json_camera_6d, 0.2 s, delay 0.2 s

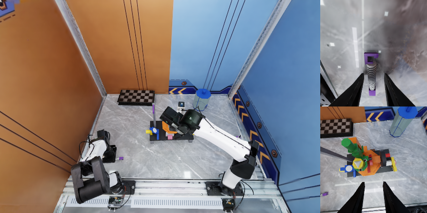R 103 96 735, 7 6 100, 99 8 -7, 38. L -305 336 866, 1 62 78, -9 -78 62, 44. Camera 897, -1 -64 -77
{"right": {"position": [0.103, 0.096, 0.735], "rotation": [0.080, -0.995, 0.054, 0.995, 0.076, -0.071], "gripper": 0.038}, "left": {"position": [-0.305, 0.336, 0.866], "rotation": [-0.996, 0.077, -0.048, -0.090, -0.777, 0.623], "gripper": 0.044}}

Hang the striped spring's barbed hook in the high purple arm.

{"right": {"position": [0.209, 0.094, 0.765], "rotation": [0.239, -0.970, 0.049, 0.970, 0.236, -0.055], "gripper": 0.025}, "left": {"position": [-0.304, 0.340, 0.867], "rotation": [-0.996, 0.080, -0.049, -0.093, -0.770, 0.632], "gripper": 0.044}}
